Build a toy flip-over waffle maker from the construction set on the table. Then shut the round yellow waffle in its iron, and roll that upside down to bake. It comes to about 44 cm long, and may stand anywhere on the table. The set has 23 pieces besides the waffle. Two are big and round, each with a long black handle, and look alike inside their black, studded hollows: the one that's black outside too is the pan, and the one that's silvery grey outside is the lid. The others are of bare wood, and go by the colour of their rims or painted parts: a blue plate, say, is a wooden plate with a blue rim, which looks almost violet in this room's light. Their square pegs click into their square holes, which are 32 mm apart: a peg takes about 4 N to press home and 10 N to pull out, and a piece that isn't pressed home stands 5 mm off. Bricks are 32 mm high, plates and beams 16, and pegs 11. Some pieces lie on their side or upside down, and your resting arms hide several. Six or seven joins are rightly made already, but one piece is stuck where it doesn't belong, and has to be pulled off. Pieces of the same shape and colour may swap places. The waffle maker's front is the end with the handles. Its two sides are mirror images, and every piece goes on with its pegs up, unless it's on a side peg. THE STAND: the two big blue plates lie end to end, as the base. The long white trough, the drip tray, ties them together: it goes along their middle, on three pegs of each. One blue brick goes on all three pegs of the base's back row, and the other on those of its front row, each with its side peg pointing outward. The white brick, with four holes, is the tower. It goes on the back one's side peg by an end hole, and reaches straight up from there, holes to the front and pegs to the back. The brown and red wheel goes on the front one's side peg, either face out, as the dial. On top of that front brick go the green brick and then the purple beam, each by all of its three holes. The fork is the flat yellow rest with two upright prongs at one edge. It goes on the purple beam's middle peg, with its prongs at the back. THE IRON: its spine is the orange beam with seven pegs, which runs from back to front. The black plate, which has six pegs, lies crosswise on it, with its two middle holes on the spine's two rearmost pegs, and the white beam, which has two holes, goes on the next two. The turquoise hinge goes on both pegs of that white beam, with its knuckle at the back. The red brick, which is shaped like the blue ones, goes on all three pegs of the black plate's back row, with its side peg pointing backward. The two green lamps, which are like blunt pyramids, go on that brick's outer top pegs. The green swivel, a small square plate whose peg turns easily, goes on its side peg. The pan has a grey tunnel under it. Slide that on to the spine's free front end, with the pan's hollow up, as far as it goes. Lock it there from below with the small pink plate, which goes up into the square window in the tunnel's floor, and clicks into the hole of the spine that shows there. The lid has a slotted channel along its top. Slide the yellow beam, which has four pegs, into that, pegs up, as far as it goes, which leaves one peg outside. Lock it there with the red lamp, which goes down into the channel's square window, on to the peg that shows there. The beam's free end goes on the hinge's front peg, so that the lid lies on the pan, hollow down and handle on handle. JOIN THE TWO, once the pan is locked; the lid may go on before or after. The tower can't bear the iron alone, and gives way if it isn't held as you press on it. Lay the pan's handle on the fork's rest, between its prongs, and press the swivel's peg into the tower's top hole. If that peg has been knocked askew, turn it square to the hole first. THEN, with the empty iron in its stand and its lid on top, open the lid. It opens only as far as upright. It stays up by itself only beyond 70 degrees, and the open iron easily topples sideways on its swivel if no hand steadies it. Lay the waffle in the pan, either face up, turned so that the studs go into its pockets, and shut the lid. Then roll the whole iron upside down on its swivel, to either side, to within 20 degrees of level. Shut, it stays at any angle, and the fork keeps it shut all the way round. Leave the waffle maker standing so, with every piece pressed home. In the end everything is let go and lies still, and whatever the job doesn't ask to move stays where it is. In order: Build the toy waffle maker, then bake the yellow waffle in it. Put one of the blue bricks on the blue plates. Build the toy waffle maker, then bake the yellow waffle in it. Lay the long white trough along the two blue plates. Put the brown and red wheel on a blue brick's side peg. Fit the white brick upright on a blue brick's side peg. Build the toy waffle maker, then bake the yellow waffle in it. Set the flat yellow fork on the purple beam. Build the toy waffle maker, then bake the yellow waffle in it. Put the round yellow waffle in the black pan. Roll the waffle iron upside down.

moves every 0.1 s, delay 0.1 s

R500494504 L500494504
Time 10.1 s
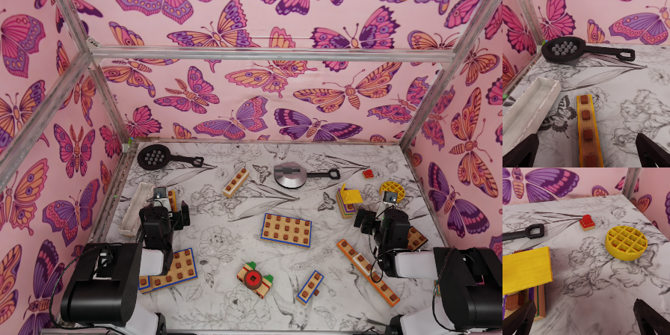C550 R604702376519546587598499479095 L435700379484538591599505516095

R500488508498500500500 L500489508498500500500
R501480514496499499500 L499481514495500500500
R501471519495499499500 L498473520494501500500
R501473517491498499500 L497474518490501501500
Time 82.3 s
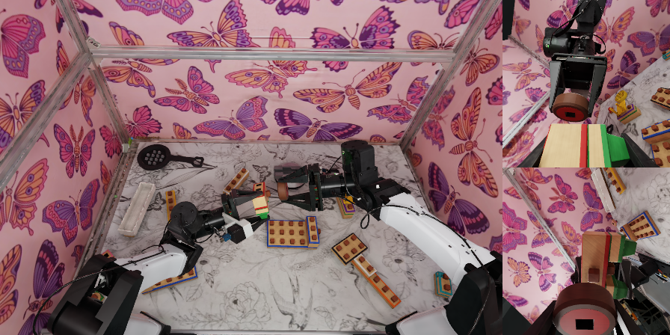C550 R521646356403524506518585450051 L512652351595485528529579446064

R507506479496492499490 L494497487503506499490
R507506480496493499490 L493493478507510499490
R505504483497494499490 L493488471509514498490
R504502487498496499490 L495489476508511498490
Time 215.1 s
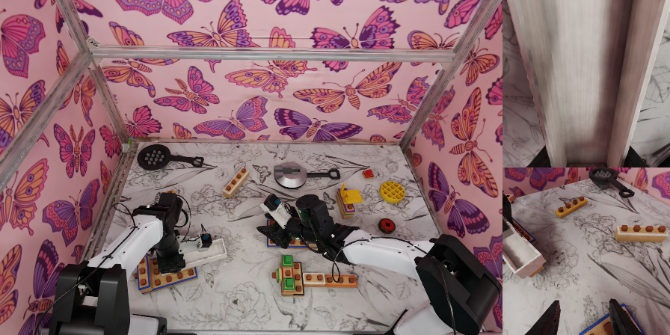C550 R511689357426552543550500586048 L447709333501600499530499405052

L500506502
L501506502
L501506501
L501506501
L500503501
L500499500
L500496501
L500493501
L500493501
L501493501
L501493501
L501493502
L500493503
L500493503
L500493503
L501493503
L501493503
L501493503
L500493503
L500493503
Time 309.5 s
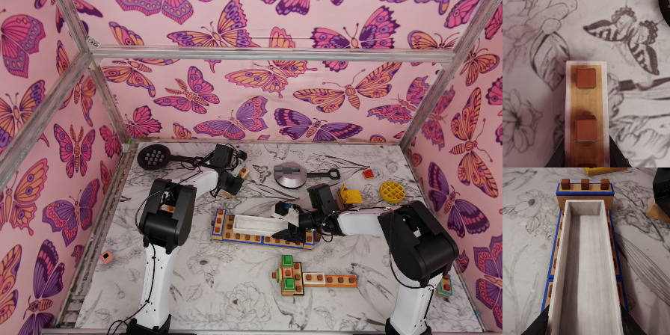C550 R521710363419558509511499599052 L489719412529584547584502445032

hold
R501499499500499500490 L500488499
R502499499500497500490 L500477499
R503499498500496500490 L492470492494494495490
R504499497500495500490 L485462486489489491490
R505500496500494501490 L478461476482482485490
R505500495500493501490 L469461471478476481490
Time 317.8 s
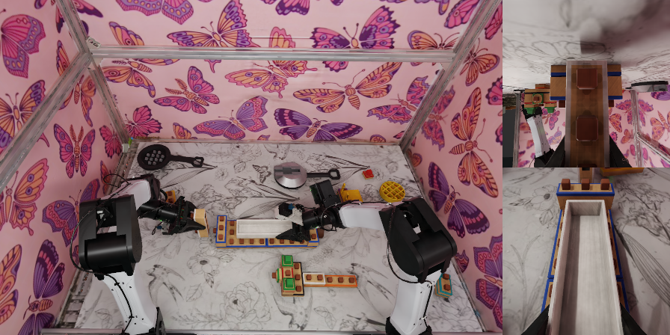C550 R524710362418557500499498600052 L470698360584554502499498600032

R501502498
R500502498
R501502498
R500502498 L503499500
R500502498 L509499500500500499490
R500502498 L511499500
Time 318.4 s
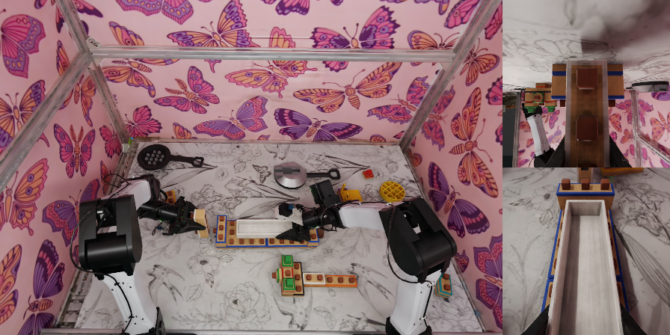C550 R524710362418557500499498600052 L470698360585553502499499600032

R500502498 L509500500
R500502498 L505499501
R501502498 L501498502
R501502498 L501498502
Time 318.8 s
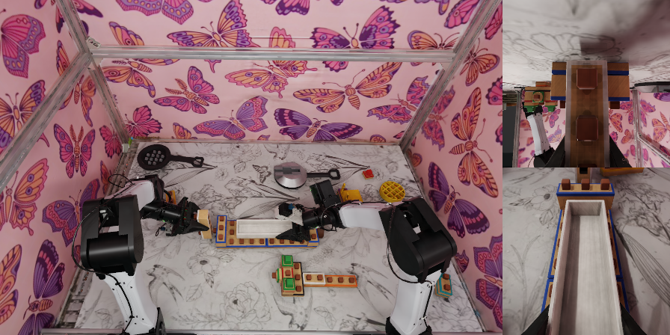C550 R524710362418557500499498600052 L472698360585552500500500600032

R500502498 L501498501
R500502498 L501498501
R500502498 L501498501
R500502498 L501498501
R501502498 L501498501
R501502498 L501497501
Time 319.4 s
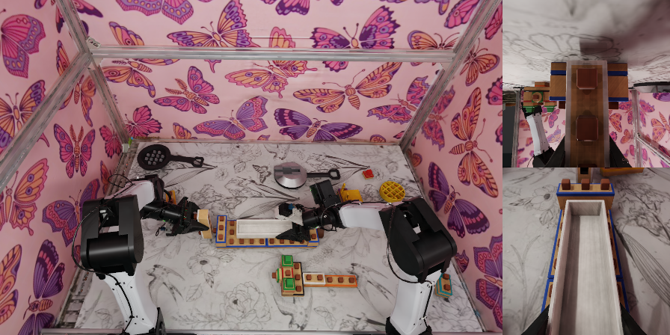C550 R524710362418557500499498600052 L472698360585552501499500600032

R501502498 L501497500
R500502498 L500496500
R500502499 L500496500
R500502499 L500496501
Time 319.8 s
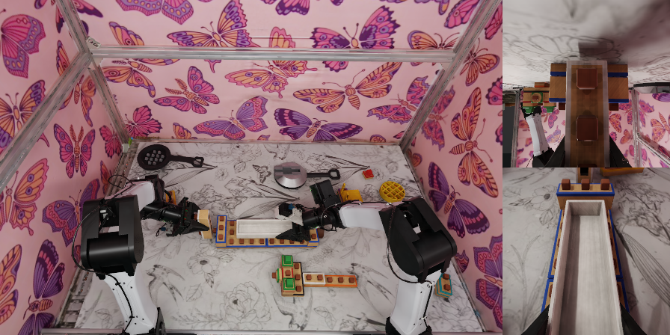C550 R524710362418557500499498600052 L472698360585552501499500600032

R501502498 L500496500
R500502498 L500496500
R500502499 L500496500
R500502499 L500496500
R500502498 L500496501
R500502499 L500497501
R500502498
R501502498
R500502498
R500502498
R501502498 L500498501
R501502498 L500498501
R500502498 L500498501
R500502498
R500502499
R501502498
R500502498
R500502498
R501502499
R500502498
R500502498
R500502499 L501499501
R500502499 L502499501
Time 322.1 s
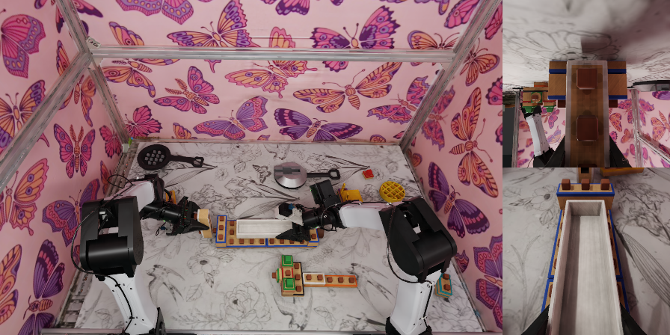C550 R524710362418557500498498600052 L472698360585553502499499600031

R501502498 L502500500
R501502499 L502500501
R500502499 L502500501
R500502498 L503500501
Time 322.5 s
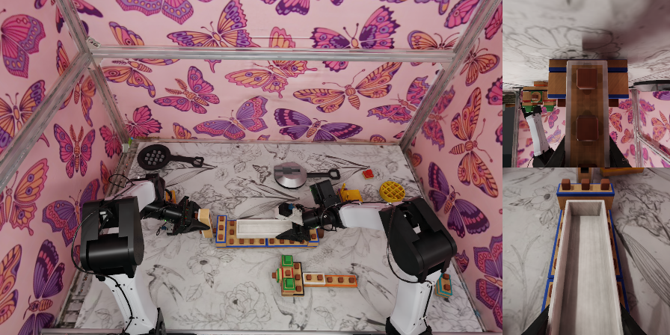C550 R524710362418557500498498600052 L473697360585553501499499600031

R500502499 L504501501
R500502499 L505501501
R501502499 L505501501
R500502499 L505501500
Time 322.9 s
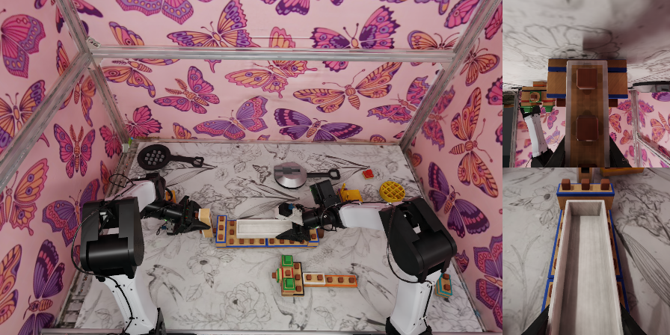C550 R524710362418557500498498600052 L473697360585553502498500600031

R500502499 L504501500
R500502499 L503500500
R500502499
R500502499
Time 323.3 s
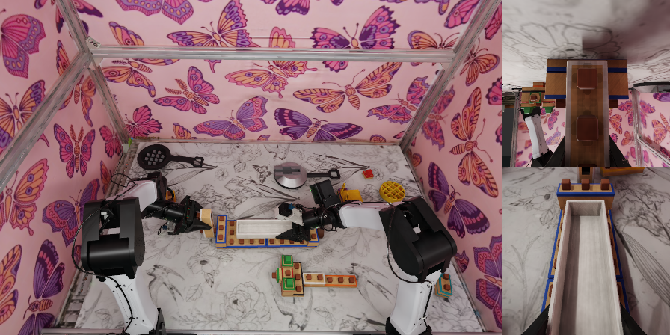C550 R524710361418557500498498600052 L474697360584554501499500600031

R500502499
R501502499
R496498498500499502490 L513493498501501493490
R492494496501497503490 L524486497501502487490
R488491495502496505490 L526482496500502485490
R484487493503494507490 L527478495499502483490
R480483492504493509490 L527475494499502481490
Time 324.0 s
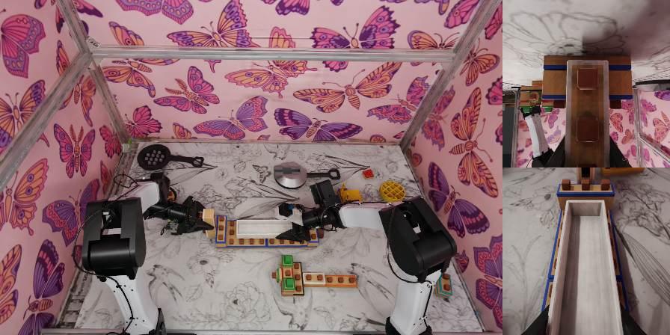C550 R524710361418557500498498600052 L476697360585552501499499600032

R476479491505491510490 L530470493499503478490
R476479491505491510490 L530471493499503478490
R477480491505491510490 L530471493499503479490
R477480491505491510490 L530471493499503479490
R477480491505491510490 L529471494499503479490
R483485493503494507490 L519482496500502486490
R489491495502496505490 L508492499501501494490
R496497498501499502490 L499500501501500500490
R502502500499501499490 L491507502501499505490
R501502499 L491507502501499505490
R501502499 L492506502501499505490
R501502499 L494506502501500505490
R501502499 L494506501501500505490
R501502499 L493506502501500505490
R501502499 L494506501501500505490
R501502499 L494506502501500505490
R501502499 L493506502501500505490
R501502499 L493506502501500505490
R501502499 L494506501501500505490
R501502499 L494506501501500505490
R501502499 L493506502501500505490
R500502499 L494506502501500505490
R501502499 L494506502501500505490
R501502499 L494506501501500505490
R501502499 L493506502501500505490
R501502499 L493506502501500505490
R501502499 L494506502501500505490
R501502499 L494506502501500505490
R501502499 L494506502501500505490
R501502499 L493506502501500505490
R501502499 L493506501501500505490
R501502499 L494506501501500505490
R501502499 L494506501501500505490
R500502499 L494506501501500505490
R501502499 L494506501501500505490
R501502499 L494506501501500505490
R501502499 L497503501501500502490
R501502499 L501500500501501500490
R500502499 L501500500501501499527
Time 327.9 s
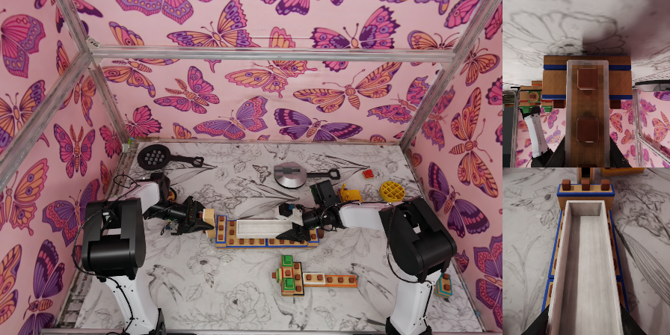C550 R524710361418557500498498600052 L476697360585552501499499600031

L501500500501500500527
R501502499 L501500500500500500520
R501502499 L502500499
R501502499 L502501497
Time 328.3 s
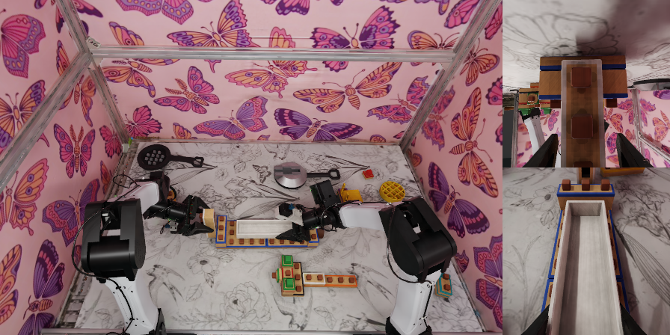C550 R524710361418557500498498600052 L476697361584554502499497600057

R501502499 L502502497
R501502499499501499530 L502501497498500498500
R500502499499501499530 L503501497498500498500
R500500501500501499521 L503501497498500498500
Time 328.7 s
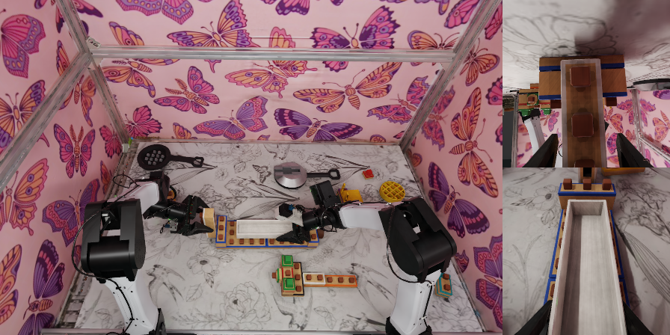C550 R524710360418557498498499600070 L476697361584554503499496600057

R500497507 L503501496497500498500
R501497507 L502501496497500498500
R501497507 L502501495497500498500
R504489507 L497497495497500498500
R507481507 L491494495497500498500
R510470508502503500500 L484489494497500498500
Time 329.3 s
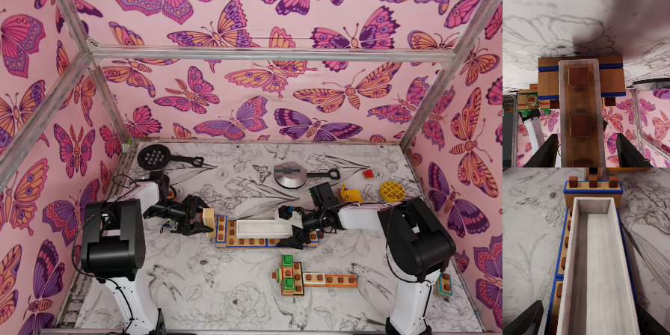C550 R524711359418557497496500600081 L475697361584554503499496600057

R514460509502503500500 L479485496497501498500
R516451515502505499500 L478486494498502500500
R517445521502506499500 L479490492498504502500
R524448537498516493511 L483506491501506514500
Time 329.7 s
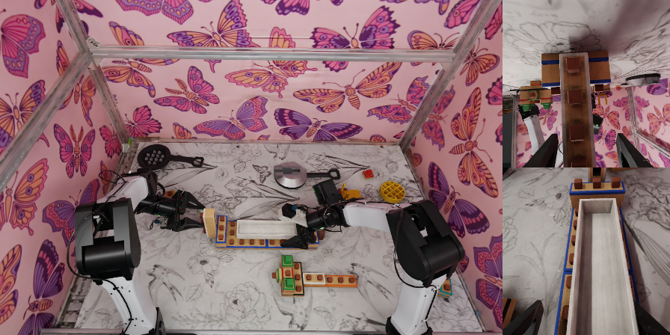C550 R527708357420559495497505600081 L469693363584554506497494600057

R532456551492525486511 L486518495506508526500
R542463557488534481506 L486522504511507534500
R549468557485539478500 L484520513516504539500
R557475548482542477500 L478518526519498539500
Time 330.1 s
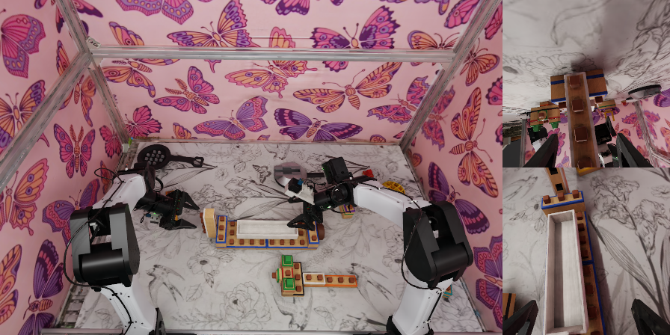C550 R534694370426567505517512598091 L463695363568573507507484598057

R562479543481543476500 L472516536521493539500
R568478536481545476500 L466511551525488537484
R571475531483546476500 L463506560527485535484
R575473523485547476500 L460499569530482532491
